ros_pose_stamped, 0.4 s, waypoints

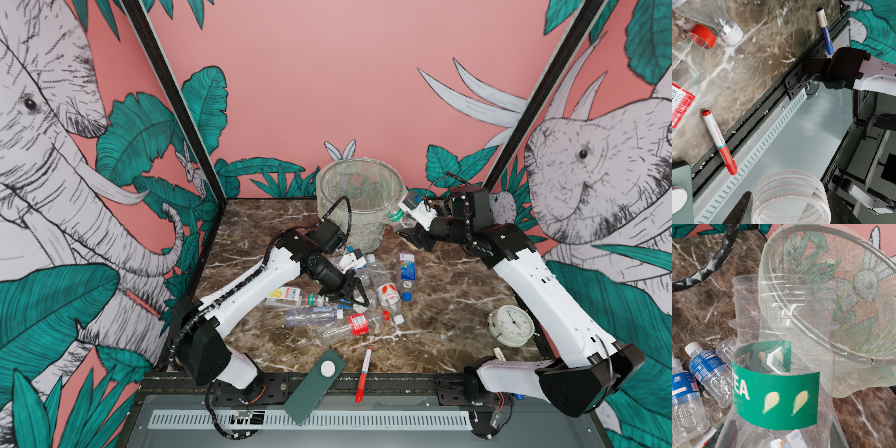R 327 -109 330, 59 60 -54, 79 -56 23, 51. L 153 16 230, -32 -69 -65, -29 -58 76, 39. Camera -134 71 877, 65 0 -76, 0 -100 0
right_pose: {position: {x: 0.3269, y: -0.1089, z: 0.3299}, orientation: {x: -0.753, y: -0.452, z: -0.463, w: 0.122}}
right_gripper: {position: 0.0508}
left_pose: {position: {x: 0.1535, y: 0.0156, z: 0.2299}, orientation: {x: 0.885, y: -0.204, z: -0.088, w: 0.409}}
left_gripper: {position: 0.0393}

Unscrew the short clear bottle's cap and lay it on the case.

right_pose: {position: {x: 0.3659, y: -0.0984, z: 0.3730}, orientation: {x: -0.779, y: -0.384, z: -0.482, w: 0.115}}
right_gripper: {position: 0.0092}
left_pose: {position: {x: 0.1261, y: 0.0403, z: 0.2012}, orientation: {x: 0.893, y: -0.284, z: -0.088, w: 0.339}}
left_gripper: {position: 0.0000}
